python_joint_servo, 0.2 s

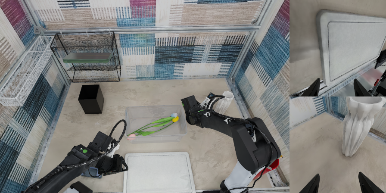R joints 21 98 56 -14 53 52, 399 -294 114, 59 -62 -51, -73 -68 -1, 63. L joints -30 53 30 -49 27 -34, 116 147 78, -2 -53 -85, 1 -85 53, 53. Camera -117 30 872, 63 0 -77, -2 -100 -2
right.servo_j([0.368, 1.702, 0.972, -0.245, 0.927, 0.901])
right.gripper.move(0.063)
left.servo_j([-0.529, 0.933, 0.521, -0.847, 0.473, -0.602])
left.gripper.move(0.053)

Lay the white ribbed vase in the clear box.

right.servo_j([0.341, 1.660, 0.831, 0.204, 1.087, 0.623])
right.gripper.move(0.070)
